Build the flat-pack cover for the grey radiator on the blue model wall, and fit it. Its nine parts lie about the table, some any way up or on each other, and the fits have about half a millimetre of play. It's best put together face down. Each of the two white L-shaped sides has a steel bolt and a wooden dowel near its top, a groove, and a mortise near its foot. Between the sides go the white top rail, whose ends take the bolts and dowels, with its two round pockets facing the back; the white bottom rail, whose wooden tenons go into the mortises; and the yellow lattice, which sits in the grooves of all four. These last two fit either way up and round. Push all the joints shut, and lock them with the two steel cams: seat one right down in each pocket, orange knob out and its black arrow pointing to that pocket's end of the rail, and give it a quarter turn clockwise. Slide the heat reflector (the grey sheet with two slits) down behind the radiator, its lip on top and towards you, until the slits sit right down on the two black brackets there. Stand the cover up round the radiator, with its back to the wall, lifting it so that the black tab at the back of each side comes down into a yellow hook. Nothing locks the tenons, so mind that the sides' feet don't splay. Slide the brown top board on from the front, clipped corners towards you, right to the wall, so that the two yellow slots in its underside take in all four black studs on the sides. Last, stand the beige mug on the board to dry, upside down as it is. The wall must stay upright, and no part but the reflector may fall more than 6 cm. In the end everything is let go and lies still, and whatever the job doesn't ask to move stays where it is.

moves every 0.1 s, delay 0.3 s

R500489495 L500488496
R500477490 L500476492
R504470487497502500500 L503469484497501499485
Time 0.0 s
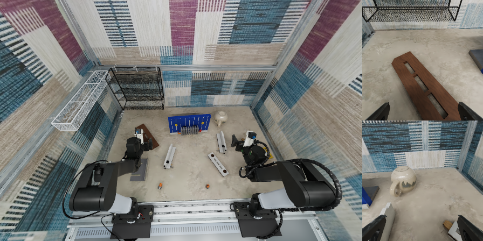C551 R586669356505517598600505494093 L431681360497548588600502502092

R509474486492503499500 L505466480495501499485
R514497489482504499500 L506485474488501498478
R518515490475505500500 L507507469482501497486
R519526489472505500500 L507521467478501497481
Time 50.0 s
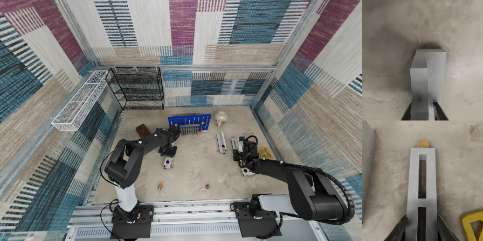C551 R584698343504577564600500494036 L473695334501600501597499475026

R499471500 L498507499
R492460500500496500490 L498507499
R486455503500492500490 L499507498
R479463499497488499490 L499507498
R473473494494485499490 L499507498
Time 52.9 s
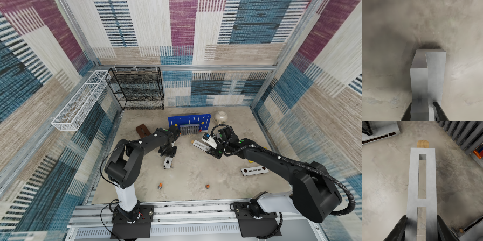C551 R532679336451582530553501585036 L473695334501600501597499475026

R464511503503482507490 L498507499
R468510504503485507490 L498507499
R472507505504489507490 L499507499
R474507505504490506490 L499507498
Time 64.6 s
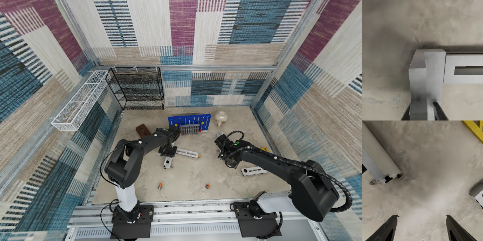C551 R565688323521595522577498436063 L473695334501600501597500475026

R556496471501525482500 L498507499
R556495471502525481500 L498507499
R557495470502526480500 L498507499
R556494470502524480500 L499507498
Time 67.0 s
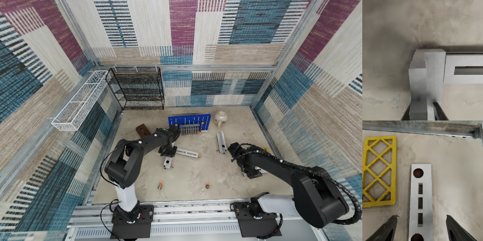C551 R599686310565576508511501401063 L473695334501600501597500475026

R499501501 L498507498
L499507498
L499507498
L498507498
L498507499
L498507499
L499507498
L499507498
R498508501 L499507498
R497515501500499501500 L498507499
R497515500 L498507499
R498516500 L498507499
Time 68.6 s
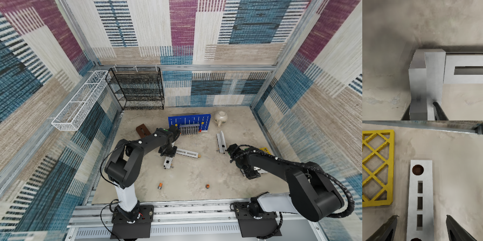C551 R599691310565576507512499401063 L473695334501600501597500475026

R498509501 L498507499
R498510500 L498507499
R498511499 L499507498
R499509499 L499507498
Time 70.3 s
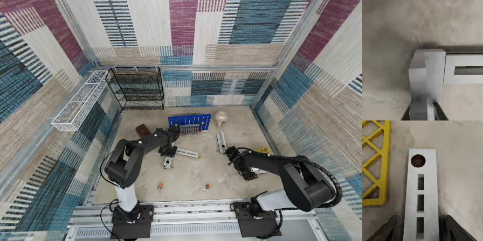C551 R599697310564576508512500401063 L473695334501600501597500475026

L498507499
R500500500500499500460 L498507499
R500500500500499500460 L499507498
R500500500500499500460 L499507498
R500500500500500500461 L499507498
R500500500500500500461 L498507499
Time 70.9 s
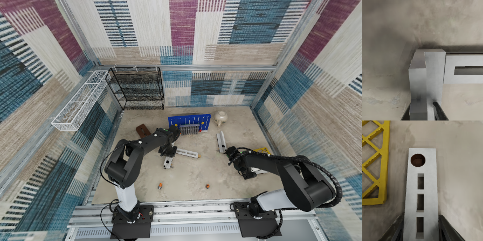C551 R599698310564576508512500401042 L473695334501600501597500475026

R500500500500500501461 L498507499
R500486500 L498507499
R499472500500499501490 L499507499
R493462500501495502490 L499507498
R488457502501491502490 L499507498
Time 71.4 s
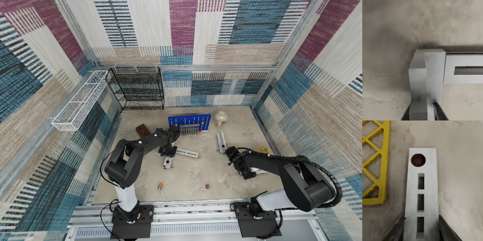C551 R598697310564577508513500401040 L473695334501600501597500475026

R482463499500485503490 L498507499
R479469497499482504490 L498507499
R478474496499481504490 L498507499
R478476498500481504490 L499507498
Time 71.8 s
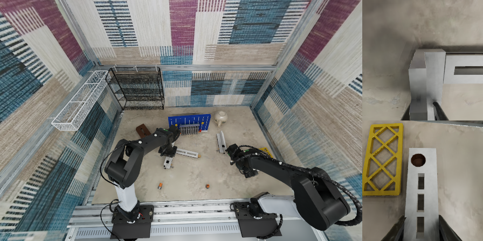C551 R595688311560579515519504402040 L473695334501600501597500475026

R475475501501480505490 L499507498
R472474503502478506490 L499507498
R470474504503476507490 L498507499
R469475504504474507490 L498507499
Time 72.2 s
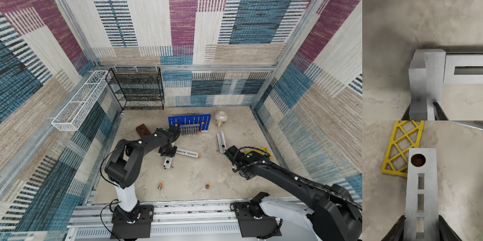C551 R587681310551582528540506408040 L473695334501600501597500475026

R472479504503475507490 L498507499
R472480505503477506490 L499507498
R470483506502475506490 L499507498
R466484507502473506490 L498507499
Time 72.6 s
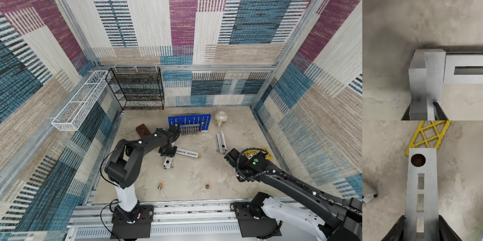C551 R578676310536584541562512422040 L473695334501600501597500475026

R464486508503472507490 L498507499
R462487510503471508490 L498507498
R462488510504472508490 L499507498
R463490510504473507490 L499507498
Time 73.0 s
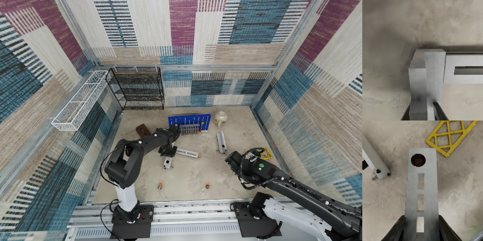C551 R571674309522586546579512440040 L473695334501600501597500475026

R461491509505471507490 L498507499
R460492508505470507490 L498507499
R459492508506469507490 L498507499
R458490508508469508490 L499507498
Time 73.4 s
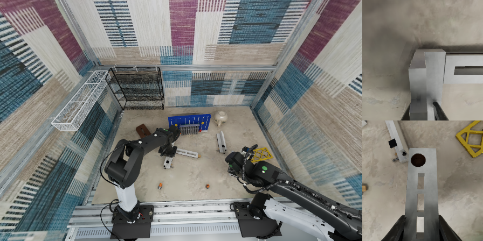C551 R563673309505587549592515464040 L473695334501600501597500475026

R458488509509471508490 L499507498
R459487509510472508490 L499507498
R456486510511471509490 L498507499
R454486510512469509490 L498507499
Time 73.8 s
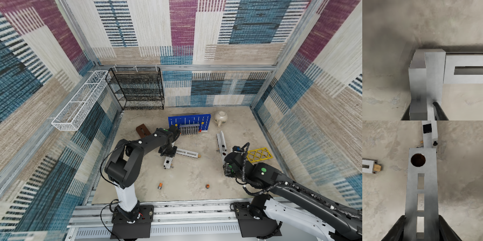C551 R554674309488587548599516496040 L473695334501600501597500475026

R454487509513469509490 L498507499
R454486509513469509490 L499507498
R455487509513470509490 L499507498
R455488510512471509490 L499507498
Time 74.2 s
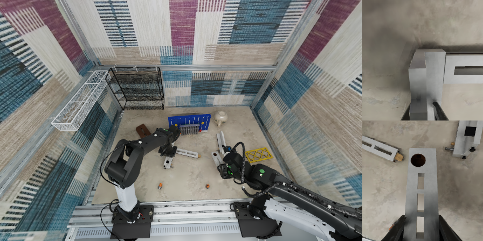C551 R546675309475585546596517520040 L473695334501600501597500475026

R453492510513469508490 L498507499
R451494510513468507490 L498507499
R452495509513469507490 L498507499
R453494509513470508490 L499507498
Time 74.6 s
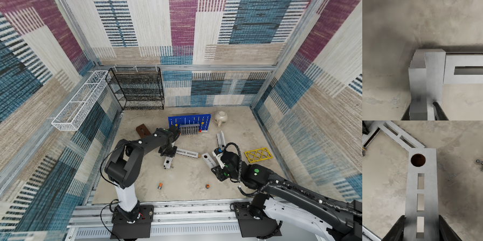C551 R537677309462583540586516548040 L473695334501600501597500475026

R453494509513470509490 L499507498
R453496509513470509490 L498507498
R450500508513467509490 L498507499
R445501508514464509490 L498507499
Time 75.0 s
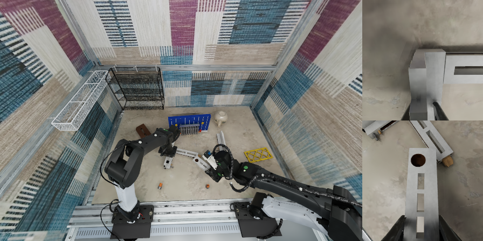C551 R529683309454583531570511571040 L473695334501600501597500475026

R442506510514465510490 L499507498
R439507513514468512490 L499507498
R446503515513478514490 L499507499
R460506510509487511490 L498507499
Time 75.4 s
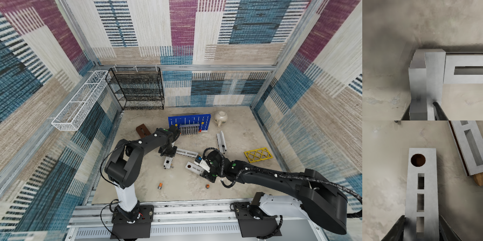C551 R521692308450585519546507589040 L473695334501600501597500475026

R475500505505493509490 L498507499
R484497503502496507490 L498507499
R489496502501497505490 L499507498
R490497502501498505490 L499507498
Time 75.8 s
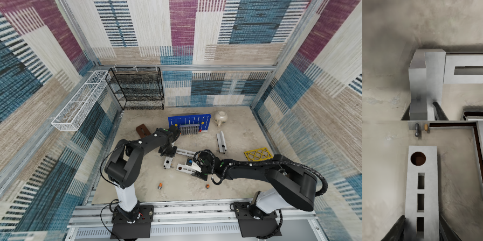C551 R509697311441580515526500597040 L473695334501600501597500475026

R490497502501498504490 L499507498
R490497502500498504490 L498507499
R491497502500499504490 L498507499
R491497502500499504490 L498507499
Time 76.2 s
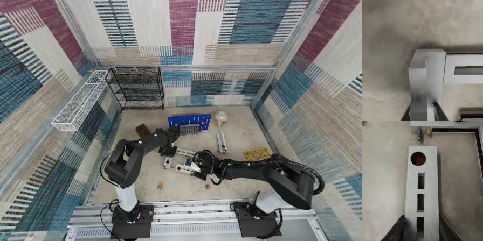C551 R508697311440579515524500597040 L473695334501600501597500475026

R494498502500499501508 L499507498
R496499502499499498500 L499507498
R495499504499498497500 L499507498
R493498505499498496500 L498507499
R495498504499499497500 L498507499
R497498502 L498507499
R498498501 L499507498
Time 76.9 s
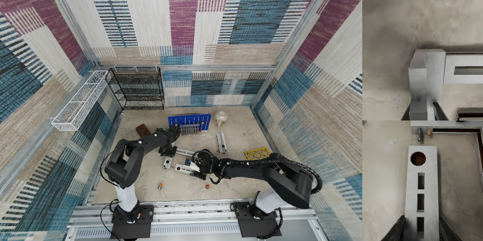C551 R507698311441580514523500597040 L473695334501600501597500475026

R496498502 L499507498
R495498502 L499507498
R494498502 L498507499
R495498502 L498507499
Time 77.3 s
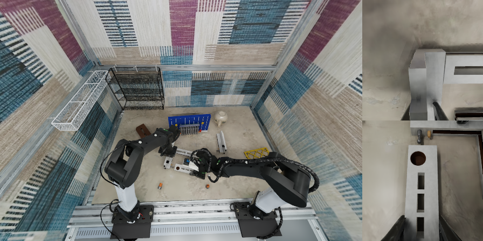C551 R506697312442581513522500597040 L473695334501600501597500475026

R497498502 L498507499
R497498503 L499507498
R497498503 L499507498
R498498502 L499507498
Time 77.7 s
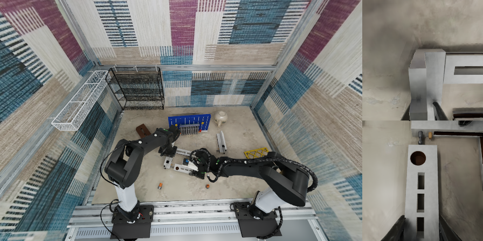C551 R505698312443581513522500598040 L473695334501600501597500475026

R499498502 L498507499
R498498502 L498507499
R498498502 L498507499
R497499502 L499507498
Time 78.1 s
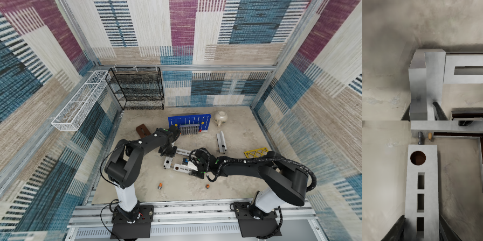C551 R505697312443581512522500598040 L473695334501600501597500475026

R496499502 L499507498
R496499502 L499507499
R496499502 L498507499
R496499502 L498507499
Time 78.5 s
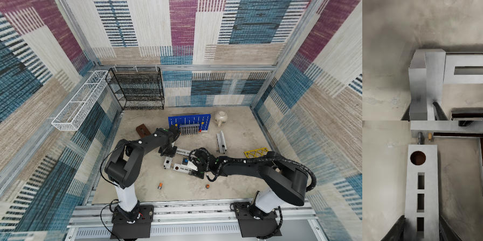C551 R505697312444582512522500598040 L473695334501600501597500475026

R496499502 L498507499
R496499501 L499507498
R496498501 L499507498
R495498502 L499507498
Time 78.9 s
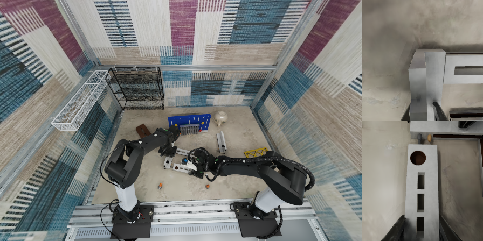C551 R504697313444582512522500598040 L473695334501600501597500475026

R493498502 L498507499
R491498503 L498507499
R491498502 L498507499
R491498502500500502500 L499507498
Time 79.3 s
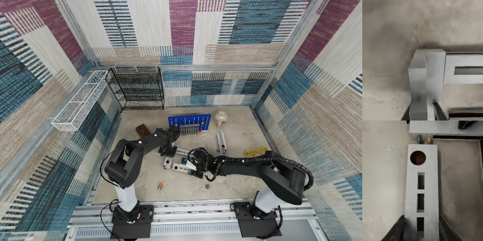C551 R503697313444582513522500597040 L473695334501600501597500475026

R492497502 L499507498
R491497503 L498507499
R490497503 L498507499
R492497502 L498507499
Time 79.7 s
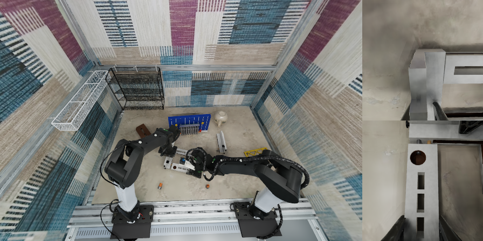C551 R501698313444582513522500597040 L473695334501600501597500475026

R494497501 L499507498
R496497501 L499507498
R496497501 L499507498
R496497501 L498507499
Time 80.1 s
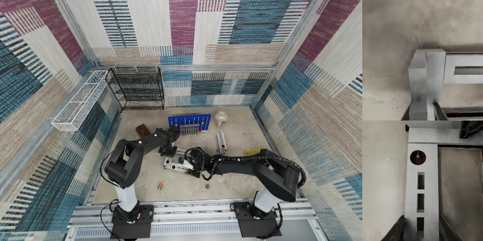C551 R500698314444582512522500598040 L473695334501600501597500475026

R496497501 L498507499
R496497501 L498507499
R496497501 L499507498
R497497501 L499507498
R497497501 L499507499
R497497501 L498507499
R497497501 L498507499
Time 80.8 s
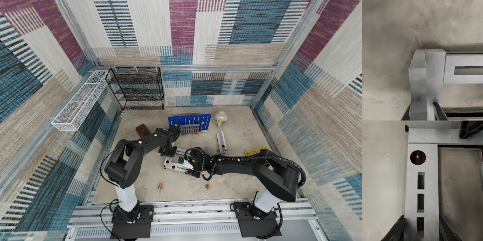C551 R499698314444582512523501597040 L473695334501600501597500475026

R497497501 L498507499
R497497501 L499507498
R497497501 L499507498
R497497501 L499507498
R497497501 L498507499
R497497501 L498507499
R497498501 L498507499
R497498501 L499507499
R498498501 L499507498
R498498501 L499507498
R498498501 L498507499
R498498501 L498507499
R498498501 L498507499
R499499500500500501490 L499507498
R500500499500501500490 L499507498
L499507499
R500500499500502500490 L498507499
R500500498 L498507499
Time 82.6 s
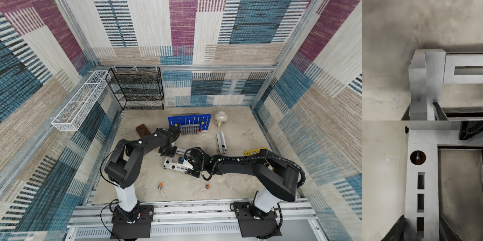C551 R499698314444582513523501597040 L473695334501600501597500475026

R500500498500503500490 L498507499
R499500498501503500490 L499507498
R499500498501504500490 L499507498
R500500498501503500490 L499507498
L498507498
L499507499
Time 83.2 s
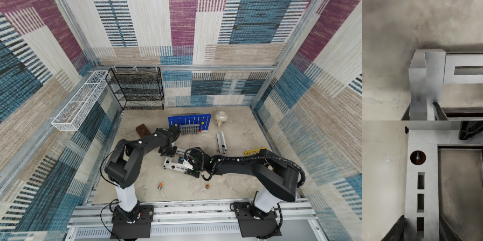C551 R499698314444582513524501597040 L473695334500600501597500475026

L499507498
R502500499500501500529 L499507498
R502500499500501500529 L499507498
R504501498500501499519 L499507498
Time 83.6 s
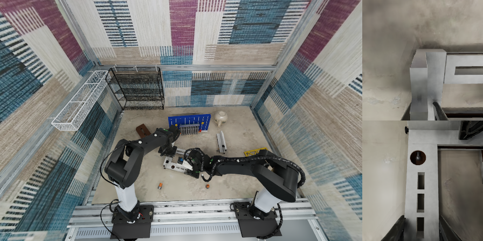C551 R498698313444582514525500597040 L473695334500600502597500474026

R509506496498501496500 L499507498
R511507496498501495500 L499507498
R510506497498501495500 L499507498
R509504498499501496500 L499507498
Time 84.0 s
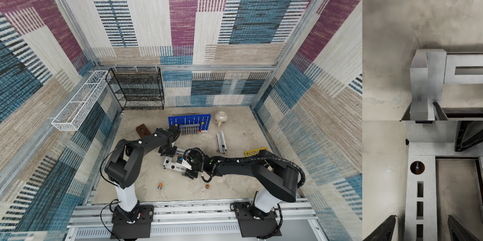C551 R496696314441579516525500597067 L473695334500600502597500474026

R507503499499500496500 L500507498
R505503500 L500507498
R503502501 L499507498
R500500502 L499507498
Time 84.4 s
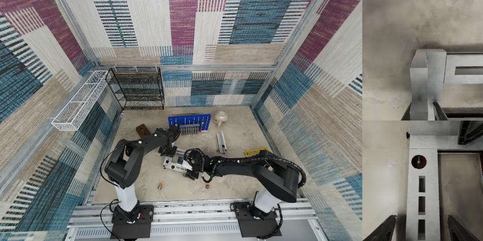C551 R498697313443580515526501597067 L473695334500600502597500474026

R499499502 L499507498
R498498502 L499507498
R498498502 L499507498
R498498502 L499507498
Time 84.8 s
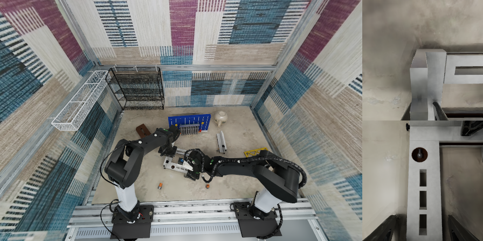C551 R499698312445582514526501597067 L473695334500600502597500474026

R497498502 L500507498
R497498502 L499507498
R497498501 L499507498
R498499501 L499507498
L499507498
